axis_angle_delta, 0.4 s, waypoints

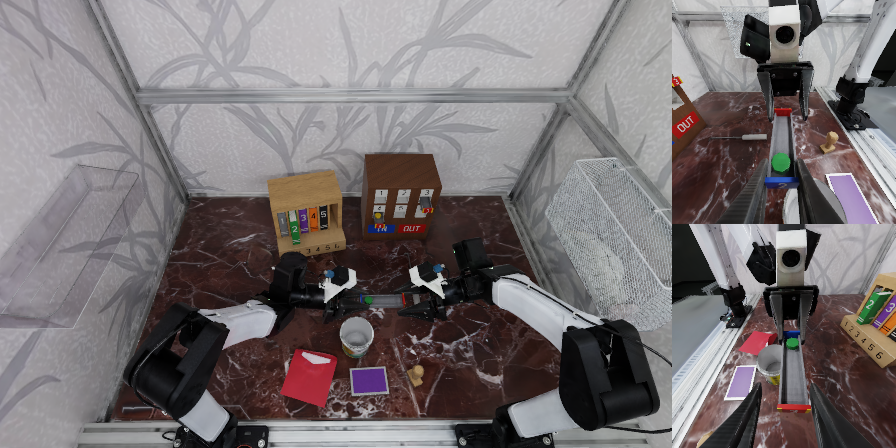R 252 -93 167, -5 94 -33, 100 3 -4, 51. L 259 -5 163, 1 -98 -19, -100 -1 0, 28. Camera -119 59 889, 64 0 -77, -1 -100 0

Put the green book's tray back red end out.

right position: 0.6 -0.1 -0.5; rotation: -0.47 -0.72 -0.51 1.7; gripper: 5.2
left position: 0.1 0.0 0.1; rotation: 0.71 -0.26 -0.65 0.2; gripper: 0.0
